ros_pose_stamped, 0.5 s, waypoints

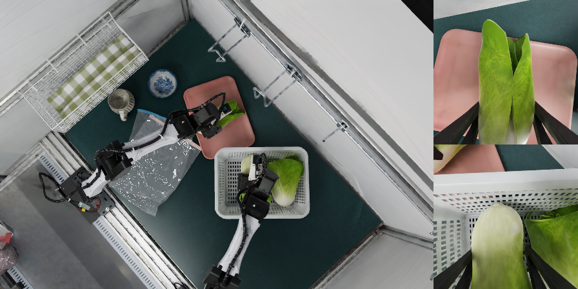R 518 -71 86, 30 33 -90, 71 -70 -2, 76. L 555 187 59, 48 -13 -87, -24 -97 1, 71. Camera 420 9 1398, 6 8 -100, 74 -67 -1
right_pose: {position: {x: 0.5177, y: -0.0710, z: 0.0862}, orientation: {x: -0.900, y: -0.373, z: -0.206, w: 0.096}}
right_gripper: {position: 0.0757}
left_pose: {position: {x: 0.5554, y: 0.1871, z: 0.0586}, orientation: {x: 0.960, y: -0.114, z: 0.253, w: 0.035}}
left_gripper: {position: 0.0714}

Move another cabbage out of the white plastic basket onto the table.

right_pose: {position: {x: 0.5055, y: -0.0758, z: 0.1752}, orientation: {x: -0.886, y: -0.383, z: -0.244, w: 0.092}}
right_gripper: {position: 0.0352}
left_pose: {position: {x: 0.5542, y: 0.1916, z: 0.0567}, orientation: {x: 0.961, y: -0.112, z: 0.250, w: 0.026}}
left_gripper: {position: 0.0320}
